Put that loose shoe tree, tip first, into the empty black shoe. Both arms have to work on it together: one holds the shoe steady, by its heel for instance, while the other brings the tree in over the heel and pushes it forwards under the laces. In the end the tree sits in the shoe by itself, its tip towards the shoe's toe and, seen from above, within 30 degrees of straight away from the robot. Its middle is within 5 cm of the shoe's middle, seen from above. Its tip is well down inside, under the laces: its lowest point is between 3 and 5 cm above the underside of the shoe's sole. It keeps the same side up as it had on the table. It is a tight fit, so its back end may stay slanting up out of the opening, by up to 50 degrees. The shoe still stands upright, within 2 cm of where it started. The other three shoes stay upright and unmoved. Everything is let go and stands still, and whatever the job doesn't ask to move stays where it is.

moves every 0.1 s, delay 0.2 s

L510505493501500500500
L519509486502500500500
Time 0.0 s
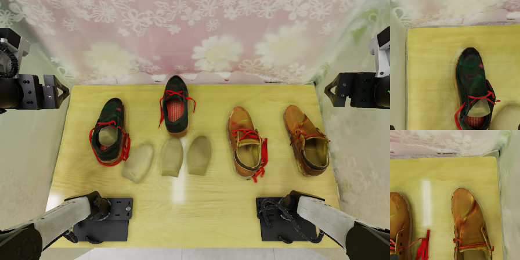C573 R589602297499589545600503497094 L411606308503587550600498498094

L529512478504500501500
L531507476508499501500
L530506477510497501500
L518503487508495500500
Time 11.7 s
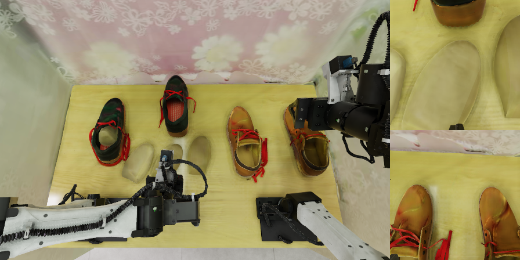C573 R571613291493586551600504506094 L478662267505577564600501491000

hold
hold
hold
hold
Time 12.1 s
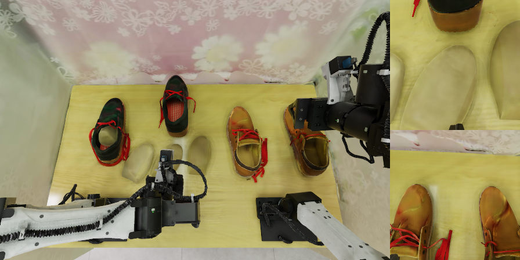C573 R571613291493586551600504506094 L478661267506576565600499491000

L495501495502503497540
L492501491505507494540
L487502486508510494540
L486504485509511496540
L488506486510512496540
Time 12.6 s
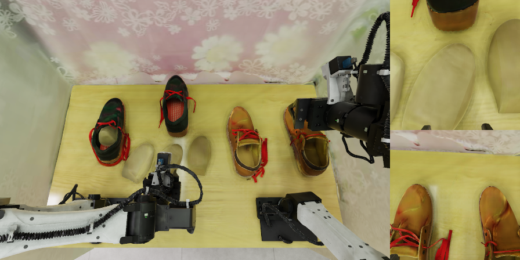C573 R571613291493586551600504506094 L476660265512574566599497486043

L488508487511511496527
L488515489511510496511
L490520491510508495500
L494526498506504496500
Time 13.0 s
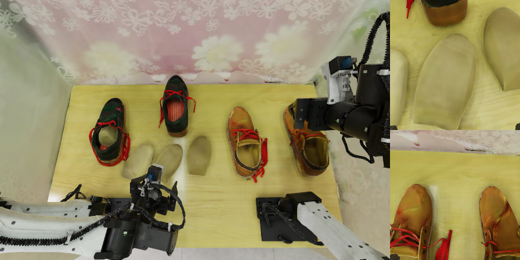C573 R571613291493586551600504506094 L472661259525567570595496470091

L499528503503501495500
L506526509501499495500
L509526512501499497500
L508520512
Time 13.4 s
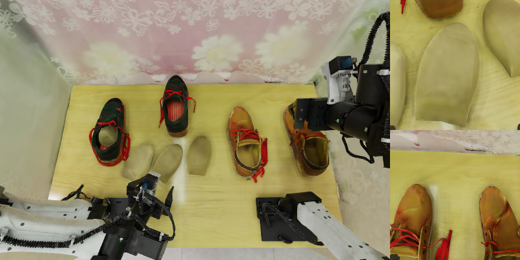C573 R571613291493586551600504506094 L469667258531562572593496464093

L509515512
L508512511
L506512512
L505512510501503502500
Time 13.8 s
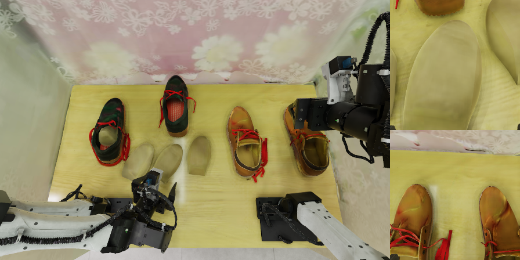C573 R571613291493586551600504506094 L471672261531561573594493466093

L504512509500503503500
L504512509499503503500
L504512508499503503500
L503513506499503503500
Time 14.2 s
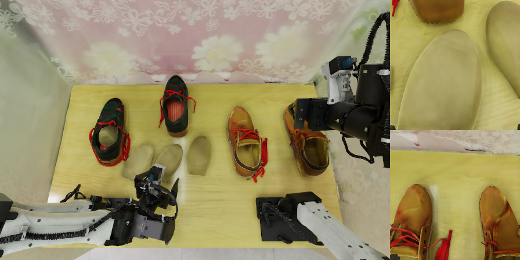C573 R571613291493586551600504506094 L473672264531559574594493466093

L501512503498503503500
L500512501498502502500
L499511500498502502500
L499511500498502502500
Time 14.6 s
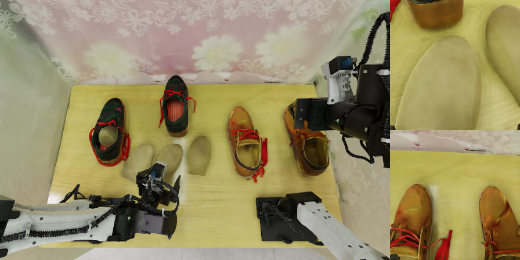C573 R571613291493586551600504506094 L474672266531559575594494465093

L498512500498502502500
L499510500498501502500
L500508499
L499507498497501501500
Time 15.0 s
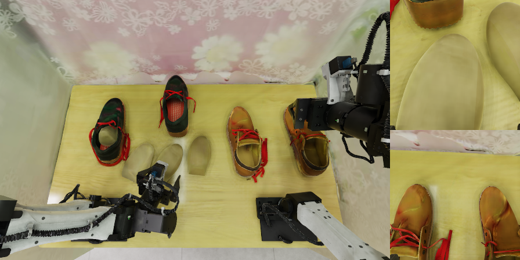C573 R571613291493586551600504506094 L474673267531559574593495465093

L499507498496500500500
L499507498496500500500
L499507497496500500500
L498507497496501501500
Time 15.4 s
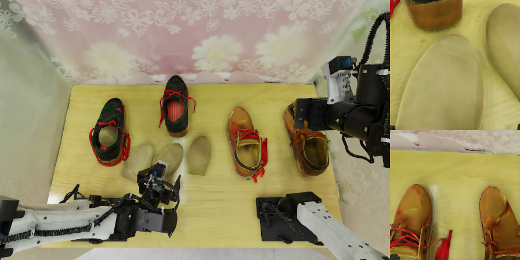C573 R571613291493586551600504506094 L474673267531558575593496464093

L498507496496501501500
L494501495496499505500
L491496493495497508500
L487499489495497508500
